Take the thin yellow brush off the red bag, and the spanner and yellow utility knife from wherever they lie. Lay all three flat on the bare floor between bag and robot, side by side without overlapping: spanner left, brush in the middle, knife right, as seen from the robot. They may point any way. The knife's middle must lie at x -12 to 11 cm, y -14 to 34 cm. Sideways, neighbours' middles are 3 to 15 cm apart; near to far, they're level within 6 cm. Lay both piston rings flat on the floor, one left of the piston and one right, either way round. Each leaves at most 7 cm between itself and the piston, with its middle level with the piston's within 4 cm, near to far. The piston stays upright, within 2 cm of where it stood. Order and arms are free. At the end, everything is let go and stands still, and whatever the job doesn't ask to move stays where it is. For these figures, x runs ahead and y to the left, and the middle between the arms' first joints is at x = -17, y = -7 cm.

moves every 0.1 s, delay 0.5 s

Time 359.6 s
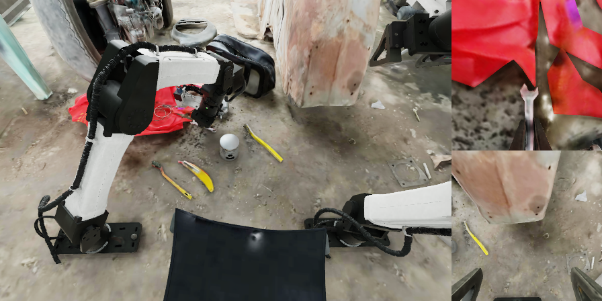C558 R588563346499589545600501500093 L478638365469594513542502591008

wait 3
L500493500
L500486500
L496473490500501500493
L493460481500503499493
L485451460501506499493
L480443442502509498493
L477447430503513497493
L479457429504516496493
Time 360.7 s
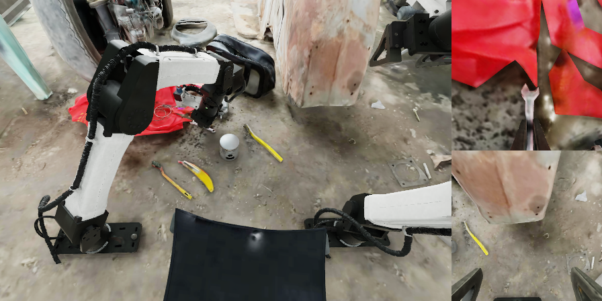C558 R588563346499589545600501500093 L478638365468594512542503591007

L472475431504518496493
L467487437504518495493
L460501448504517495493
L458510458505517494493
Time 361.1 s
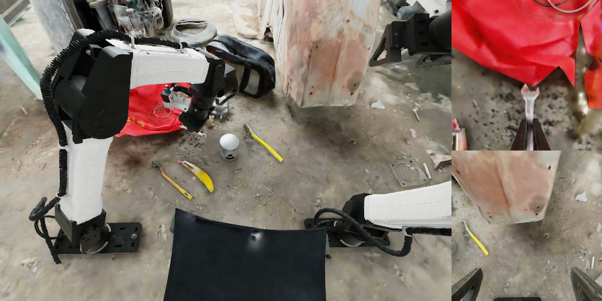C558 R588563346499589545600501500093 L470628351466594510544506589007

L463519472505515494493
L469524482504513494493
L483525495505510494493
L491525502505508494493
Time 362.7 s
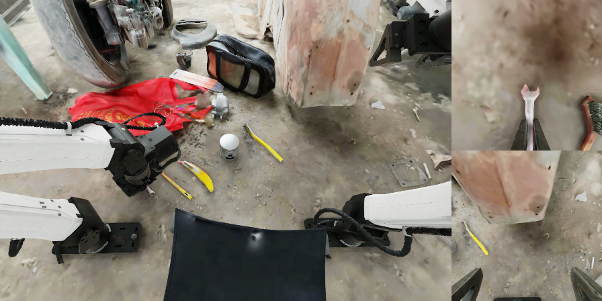C558 R588563346499589545600501500093 L439638312473594520568504573007

L505506503502502497493
L504507503502502497493
L503503502502502497493
L501500501502502497493
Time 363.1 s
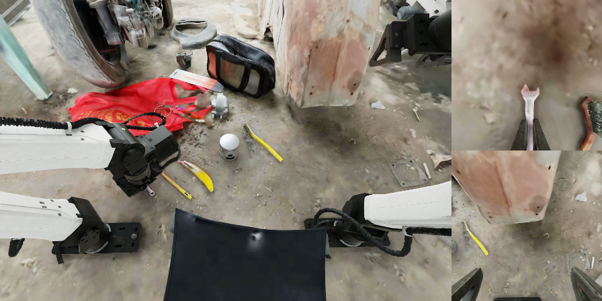C558 R588563346499589545600501500093 L439638312473594521568504573007

L502500502502502497514
L503499502502502497510
L503493502502502497518
L504486503502502496510
L508474507501502496506
L513463511501503496500
L525453526499503494500
L532450536497503494500
L533456549494503493500
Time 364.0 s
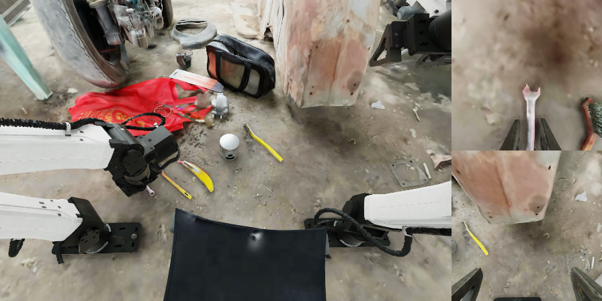C558 R588563346499589545600501500093 L438637312473594521568504573024

L533466555490505492500
L525478563488505491500
L521485569488507489500
L513495572489508488500
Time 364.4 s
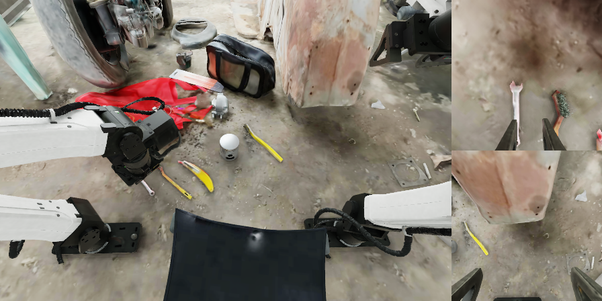C558 R588563346499589545600501500093 L442627318475594523567500574027

L508500572489508487500
L504505571490508487495
L502507571491509487495
L501511562493509488500
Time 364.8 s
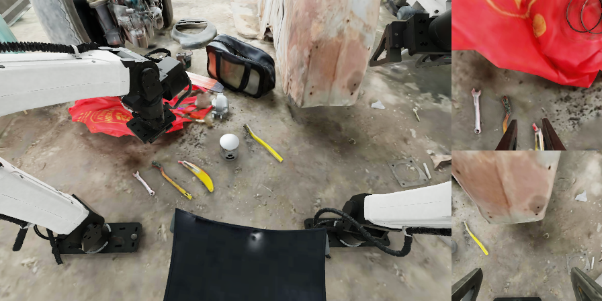C558 R588563346499589545600501500093 L450617341479596517565501576027

L502513554494508489500
L504516533495508491500
L507518521496507492500
L509516505497506493500
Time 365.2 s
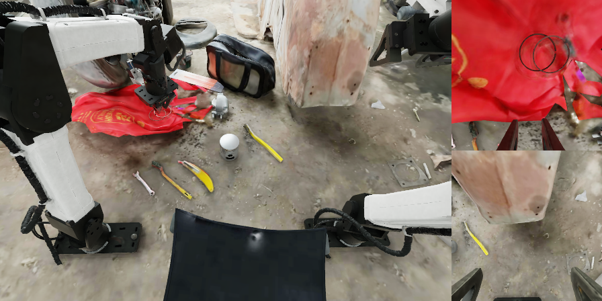C558 R588563346499589545600501500093 L448619367486599509564503577024

L511512504499505494500
L512508505501505494500
L511509505501504494500
L511508505501504494500
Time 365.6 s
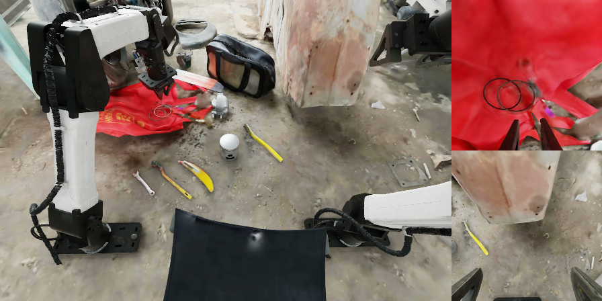C558 R588563346499589545600501500093 L445625386491599504566503575023

L511508504501504494500
L511507504501504494500
L511506504501503494500
L511505505502503494500
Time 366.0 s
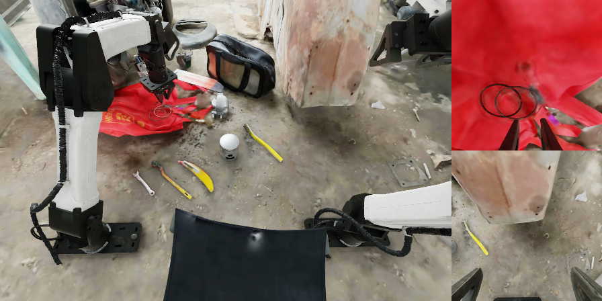C558 R588563346499589545600501500093 L445629386491600502568505574023

L511504505502503494500
L511504505501503494500
L511503505502503494500
L511503505502503494500
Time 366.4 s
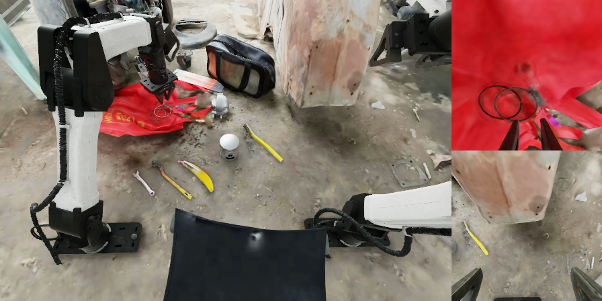C558 R588563346499589545600501500093 L445629385491600501568505573023

L511503505502503494500
L511503505501503494500
L511502505501503494500
L510502504501503495500
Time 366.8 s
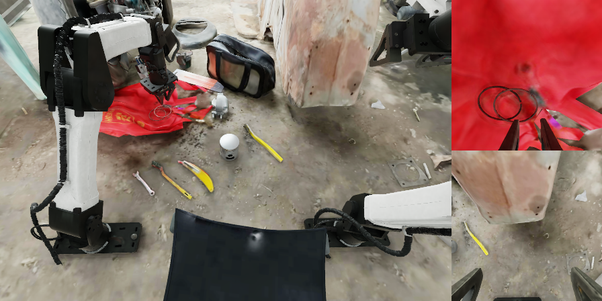C558 R588563346499589545600501500093 L445630385491600501568505573023

L509502505501503495500
L508502505502503496500
L508502505502503496500
L508502505502502496500
L508502503501502496500
L507502503501502496500
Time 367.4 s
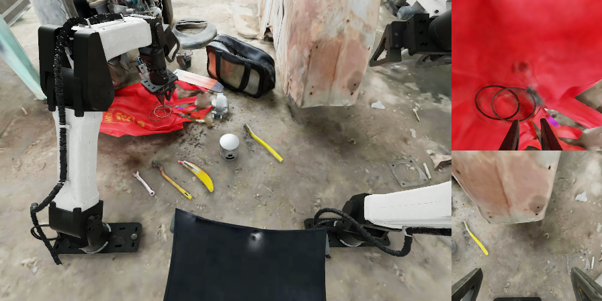C558 R588563346499589545600501500093 L446630386493600501568504573023

L507502503501502496500
L507502503501502496500
L507502503501502496500
L507502503501502496500
L506501502500502497500
